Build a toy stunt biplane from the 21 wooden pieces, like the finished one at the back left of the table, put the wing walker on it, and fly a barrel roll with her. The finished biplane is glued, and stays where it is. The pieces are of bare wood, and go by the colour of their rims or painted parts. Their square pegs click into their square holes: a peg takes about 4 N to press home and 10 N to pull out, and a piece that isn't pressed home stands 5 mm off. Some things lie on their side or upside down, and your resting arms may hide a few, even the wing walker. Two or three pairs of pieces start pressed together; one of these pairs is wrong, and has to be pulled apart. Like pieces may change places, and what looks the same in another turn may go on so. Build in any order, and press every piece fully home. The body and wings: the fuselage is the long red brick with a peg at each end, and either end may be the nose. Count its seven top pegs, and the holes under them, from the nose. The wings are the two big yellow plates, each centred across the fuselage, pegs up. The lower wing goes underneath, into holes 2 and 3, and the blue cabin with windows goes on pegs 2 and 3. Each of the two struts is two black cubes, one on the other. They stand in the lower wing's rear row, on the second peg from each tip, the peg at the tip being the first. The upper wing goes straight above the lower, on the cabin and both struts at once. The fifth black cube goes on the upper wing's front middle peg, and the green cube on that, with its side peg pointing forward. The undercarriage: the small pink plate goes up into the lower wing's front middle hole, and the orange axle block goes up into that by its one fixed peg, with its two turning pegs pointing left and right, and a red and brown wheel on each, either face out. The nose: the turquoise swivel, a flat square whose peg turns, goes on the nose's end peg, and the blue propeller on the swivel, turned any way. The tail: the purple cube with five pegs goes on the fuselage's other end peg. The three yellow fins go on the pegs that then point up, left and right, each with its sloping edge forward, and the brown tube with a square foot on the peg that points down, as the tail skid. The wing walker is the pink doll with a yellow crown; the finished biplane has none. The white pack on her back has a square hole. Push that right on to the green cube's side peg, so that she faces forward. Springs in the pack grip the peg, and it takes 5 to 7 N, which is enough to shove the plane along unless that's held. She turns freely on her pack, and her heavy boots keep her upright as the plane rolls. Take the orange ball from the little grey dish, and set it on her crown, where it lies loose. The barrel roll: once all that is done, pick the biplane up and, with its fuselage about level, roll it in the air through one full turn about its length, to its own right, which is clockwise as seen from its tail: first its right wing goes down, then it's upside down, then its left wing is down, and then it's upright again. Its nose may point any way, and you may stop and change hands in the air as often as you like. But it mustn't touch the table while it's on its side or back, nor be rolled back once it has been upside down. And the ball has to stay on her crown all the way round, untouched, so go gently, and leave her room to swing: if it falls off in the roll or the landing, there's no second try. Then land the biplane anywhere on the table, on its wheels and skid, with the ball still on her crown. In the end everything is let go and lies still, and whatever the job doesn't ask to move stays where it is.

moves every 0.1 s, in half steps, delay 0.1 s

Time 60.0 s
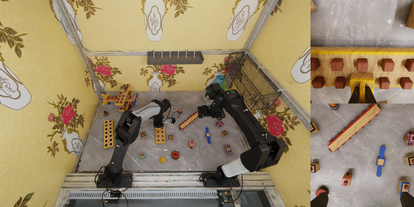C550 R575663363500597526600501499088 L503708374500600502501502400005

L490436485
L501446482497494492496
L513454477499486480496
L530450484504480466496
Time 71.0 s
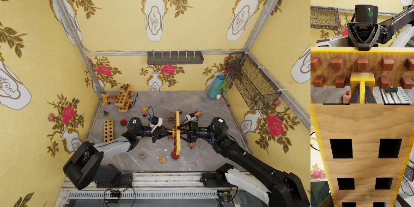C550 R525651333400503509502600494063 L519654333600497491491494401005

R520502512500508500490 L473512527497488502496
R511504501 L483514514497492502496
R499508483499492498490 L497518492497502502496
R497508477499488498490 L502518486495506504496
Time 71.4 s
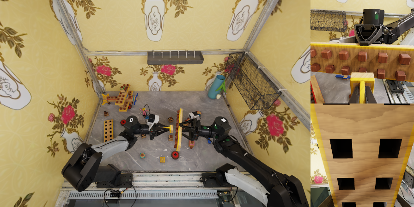C550 R528650337401502517501600495063 L515652338600496497497496400005

R496508472499486498490 L504516482497508502496
R495506471499484498490 L505514478497510502496
R495506471499484498490 L505514481497508502496
R501506469499484498490 L499514483497508502496
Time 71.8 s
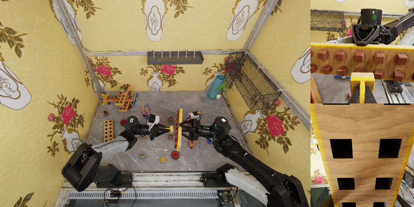C550 R528650337401502517501600495063 L516652336600496494494496400005

R504508466499482498490 L495516484497508502496
R504508466499482498490 L493516485497506502496
R502510470498484497490 L494516487497504502496
R499512473498486497490 L497518490495504504496
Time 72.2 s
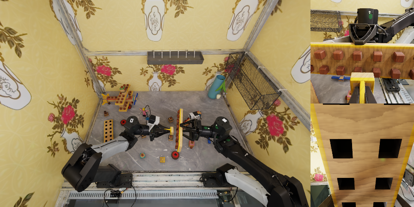C550 R529649336401502515501600496063 L516652335600495492492497400005

R497512474498486497490 L497520492495502504496
R497510474499488498490 L497522492494502505496
R497508474499488498490 L498522494494502505496
R498508478499488498490 L498520494495502504496
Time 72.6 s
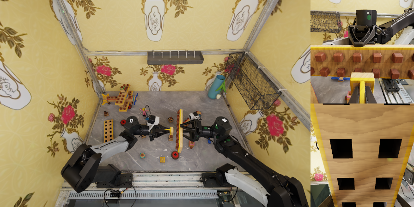C550 R529649335401502513502600495063 L516652334600495491491497400005

R499510486499492498490 L499516496495502504496
R498512491 L500512497
R499510496 L500508500
R500510500 L501506502
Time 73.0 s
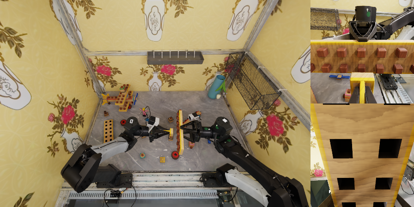C550 R529649332400502509502600495063 L515653334599496491490495401005

R500510500 L501506502
R500508500
R498504501
hold
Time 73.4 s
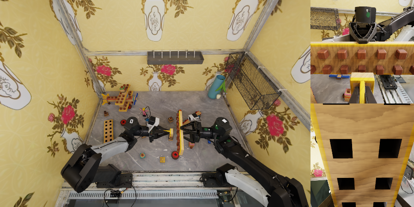C550 R529650332400503509502600494063 L515653333599497490490495401005

hold
hold
hold
hold
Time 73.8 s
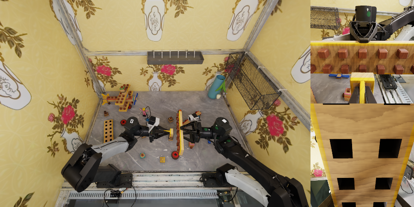C550 R529650332400503509502600494063 L515654334599497490490495401005

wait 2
L492496519498494501496
R500500500 L483492536500488503496
L484490564496480508496
L487482584496474511496
L494476586496472511496
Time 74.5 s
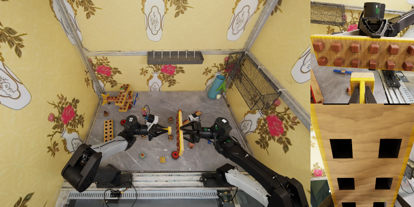C550 R529650332400503509502600494063 L513654340600501497497492400005

L491484591494468515496
L484496596489466519496
L484498586491468517496
L477496587491466520496
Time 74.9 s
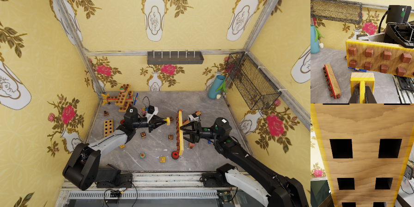C550 R529651332400503509502600494063 L512652354599508513514489402005

L470498588489466524496
L470496575492470522496
R501492512498502497490 L461500574491468525496
R503488526493504495490 L455510572488468527496
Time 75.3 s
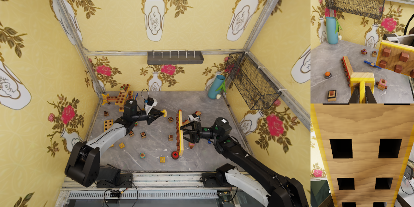C550 R529651332400503509503600494063 L508652364595518525527487405005

R504486528493504495490 L462508558490474523496
R487484548493506491490 L458508553492474522496
R471486564489510483490 L456512545490476523496
R461488577487512480490 L452510548491476525496
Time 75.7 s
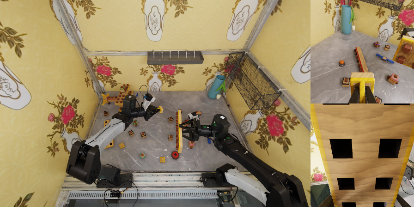C550 R528650337401507511506599488063 L503654372589530535541485410005

R457500578486514476490 L444512549491474527496
R457514575485514471490 L438520544490474529496
R461522567485512471490 L442522536491478527496
R460530565484512467490 L435528534488478530496
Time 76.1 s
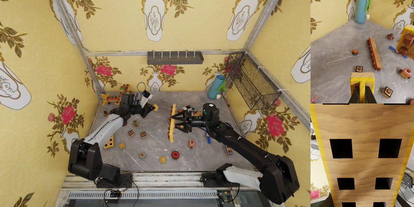C550 R519650350404522516518596478063 L494658380578545544555487417005

R458536563486510463490 L431532532488478533496
R464532551488508469490 L437526527490482529496
R466542544488506466490 L433534522488482530496
R468550540489504463490 L430540517486482531496
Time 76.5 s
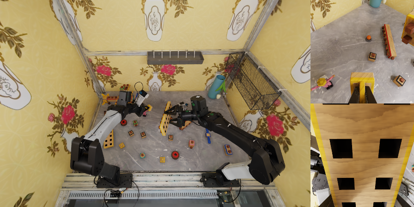C550 R513655358408536518530591472063 L485663383567557547563489423005

R470544536491502466490 L436534515487484528496
R472548532493502465490 L430536512487486528496
R477552526491500463490 L428540509486488531496
R476548524493500465490 L432538508487488528496
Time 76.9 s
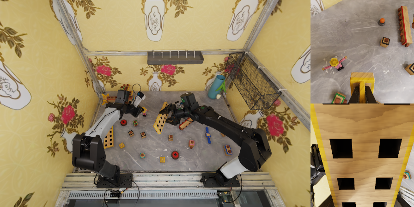C550 R506663364417554517546582466063 L474672385553572545570493429005

R478552520493498465490 L431544503485490530496
R483556514493496462490 L430546499484490531496
R483554511493496462490 L429544497482492529496
R486556508494494464490 L427548491482492529496
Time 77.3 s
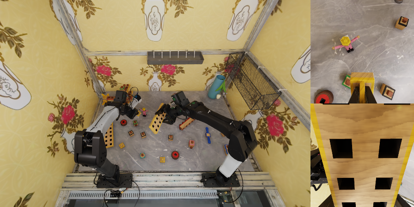C550 R502669367426566515558573465063 L466680384542581541574496433005

R488558504494494464490 L428550486481494528496
R491560502493494462490 L428554480480494529496
R496544501493494472490 L448540483483498521496
R500544497494494469490 L446546477479498522496
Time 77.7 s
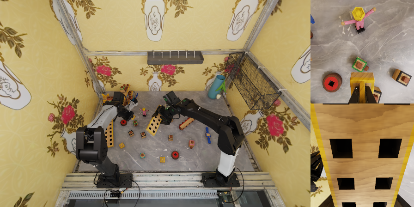C550 R498677369437577512570562465063 L456688383529589534576499436005

R502548496492492468490 L441550470477498523496
R498552497494490467490 L433556466474498525496
R498562491493488462490 L429558459471498525496
R504568486492488458490 L428560450467500526496
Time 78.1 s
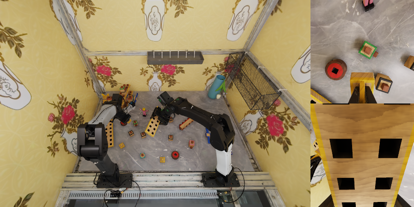C550 R496683369447584509579552467063 L448695380519595525577501436005

R509562485493488459490 L433556448469500525496
R512562483492488458490 L433554444466502524496
R517564479492486455490 L433554438465504523496
R518556481493488459490 L443546443468504520496
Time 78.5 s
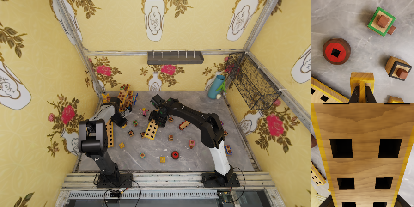C550 R493693368464593505589536473063 L437704374507599511577501436005

R524564476492484455490 L460550455476504514496
R529568472492482451490 L478554469485502510496
R529552479492486461490 L490542480491502505496
R533554474492486461490 L491524492
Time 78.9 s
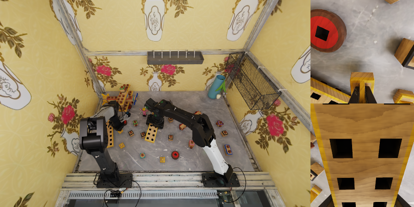C550 R492700367477597503595523479063 L433711369502600501575499434005

R537548473492486461490 L491504502
R534546478493486462490 L492498503
R529540479492488468490 L492498499
R534536481492492473490 L493498498
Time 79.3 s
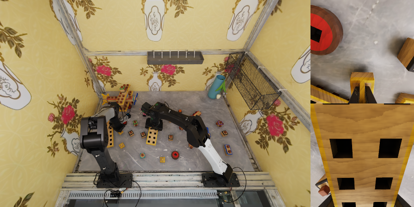C550 R493706365489599502598511485063 L433713369502600501575499434005

R533530484493496478490 L493498498
R530528489494498482490 L493498498
R528532488492498483490 L493498498
R527538486490498485490 L494498499
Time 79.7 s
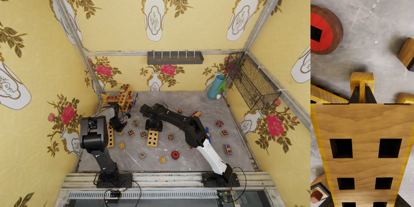C550 R494708365493600502599507488063 L432713369502600501575500434005

R528544483490500485490 L496498498
R528544483490500485490
R524536486492500486490
R521528488493500488490
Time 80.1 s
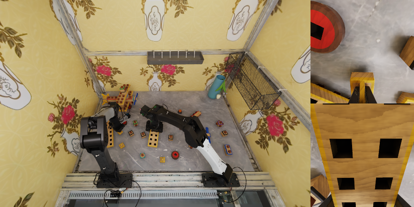C550 R495711364495600501599505488063 L432713368501600501575500434005

R521524488493500488490
R526524487492500486490
R524524486492500486490
R526524487492500486490
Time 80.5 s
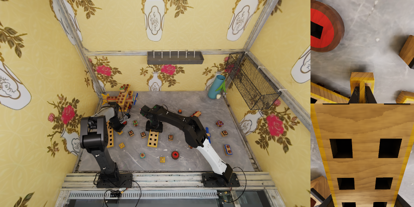C550 R494711364494600502599506488063 L432713368501600500575499434005

R523522487492500486490
R520516490494500489490
R514506492495500494490
R508496497
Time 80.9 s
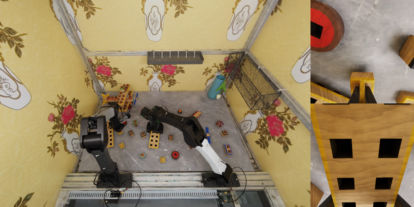C550 R496714363499600499599501488063 L432713368501600500575499434005

R504494499
R503494500
R501494502
R498494501
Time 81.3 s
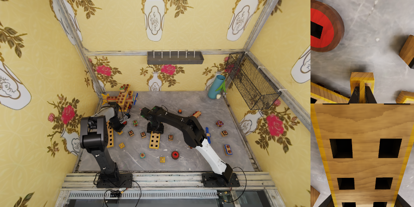C550 R497715362500600498599499488063 L432713368501600500575499434005

R498494501
R498494501
R498494501
R496494501
R496492501
R496492501
R498496501 L500506500
R498500501 L502510499
R500504500 L502516496502498499496
L502518496
R494498505 L501520494
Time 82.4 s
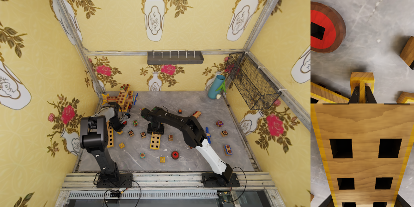C550 R498716362501600497599498488063 L432713369501600501575500434005

R491500505 L502520496
R491500505 L502518496
R491500505 L502516493
R492500506 L504512492
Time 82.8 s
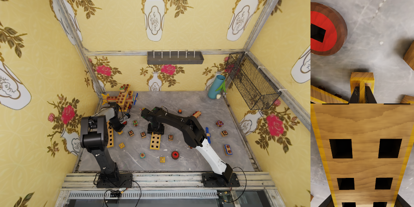C550 R498716362501600497599498488063 L431714369501600502575500434005

R494500505 L504510492
R495500504 L503510490
R494500502 L504510492
R494498502 L502506493
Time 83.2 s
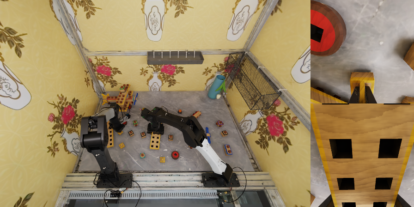C550 R498716362501600498599499488063 L431715369501600501576500435005

R496498501 L503504498
hold
hold
hold
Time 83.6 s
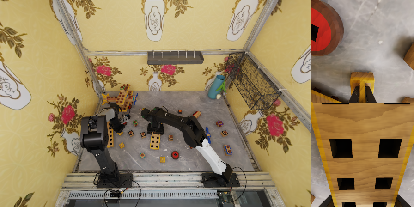C550 R498716362501600498599499488063 L431715368501600501576500435005

R498498501500500500517 L500500500500500500518
R498498501500500500517 L500500500500500500518
R498498501500500500516 L500500500500500500513
hold
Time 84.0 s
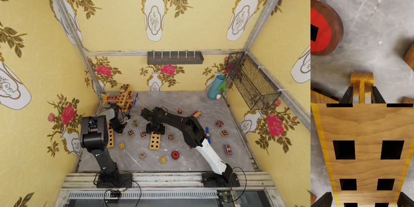C550 R497716362500600498599500488079 L432715368501600501576500435022

R498478501 L498480501
R497458502501500502500 L498462504
R506438513501504502500 L505438506501500502500
R519432518500506500500 L511418511504498502500
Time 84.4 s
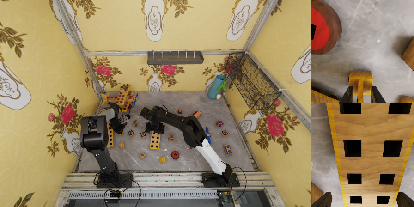C550 R496713363498600500599502488079 L432714368502600500576499435022

R537434534501512502500 L533412512508492504540
R554442549503516500500 L551412513509488505540
R561448558504520502500 L564416513509484505540
R543462542504514502500 L543436509507484505528
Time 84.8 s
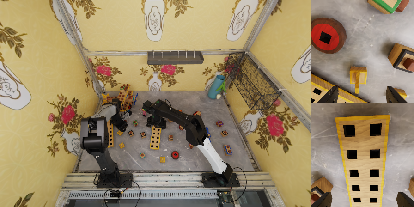C550 R501703371495600502598505481079 L439704371501600503578501437070

R542464541504514502500 L541438506508480507519
R545462541505514503500 L547436504508478507505
R551456552507516505500 L557424508513476507500
R542462541505514503500 L546432510514482504500
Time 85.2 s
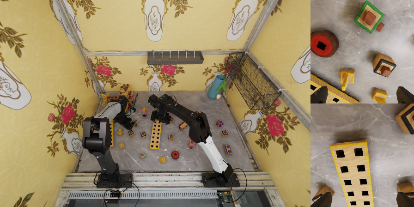C550 R507699378493600505596508474079 L448699372500600503583502444088

R548460544508514504500 L545440502514480504500
R549460543508514504500 L552444498514476504500
R557456547508516504500 L566442499515474503500
R544466537507512502500 L552446502515480503500
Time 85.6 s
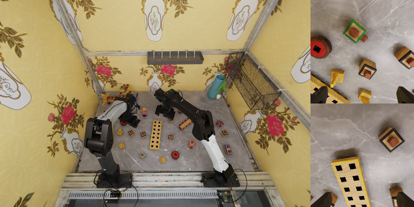C550 R515693386491599510593512466079 L458695371499600506587504451088

R548466538507514502500 L551456500517478502500
R551464536507514502500 L555468495516474500500
R558458541508516504500 L565474492518472501500
R553458537510514503500 L578484489520474497500
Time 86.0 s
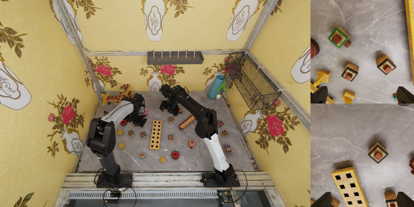C550 R522689392490599513590514459079 L469693369498600508591505459088

R548462531510512503500 L578494492522470495500
R537470524507510502500 L572502491522468495500
R530476519506508501500 L569508491522470493500
R529480518506506501500 L571514490522470493500
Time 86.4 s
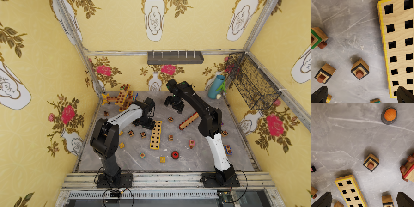C550 R529685396489598517587518454079 L482696365500599513595504469088

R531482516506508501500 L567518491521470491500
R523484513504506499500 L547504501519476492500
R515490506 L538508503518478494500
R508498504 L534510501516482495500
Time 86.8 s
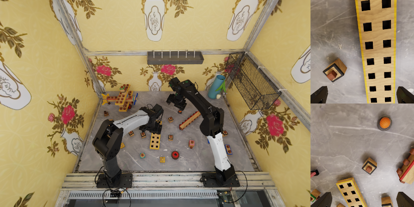C550 R532683398489598519585519452079 L491700360502598517598502479088

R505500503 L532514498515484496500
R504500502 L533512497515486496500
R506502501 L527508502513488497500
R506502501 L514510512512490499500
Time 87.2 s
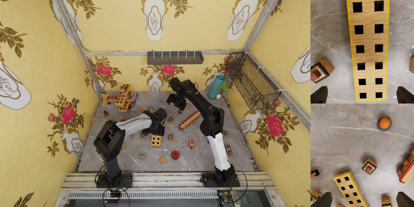C550 R532683398489598519585519452079 L496703358504598520599499484088

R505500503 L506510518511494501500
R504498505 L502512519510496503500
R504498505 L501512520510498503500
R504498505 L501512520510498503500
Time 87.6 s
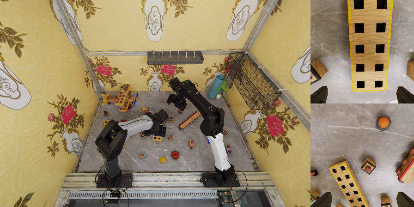C550 R532683398489598518585519452079 L497705358505598521599498487088

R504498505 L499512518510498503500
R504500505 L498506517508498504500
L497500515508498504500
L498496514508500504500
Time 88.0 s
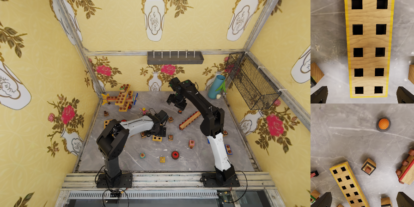C550 R532683398490598519585519452079 L498708359505598521599498487088

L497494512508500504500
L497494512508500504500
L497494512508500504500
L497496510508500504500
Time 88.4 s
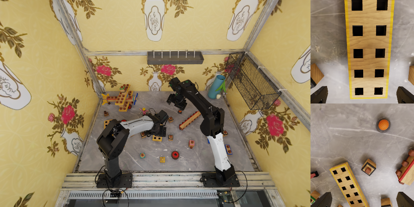C550 R533683398490598520585519452079 L498708359505597522599498487088

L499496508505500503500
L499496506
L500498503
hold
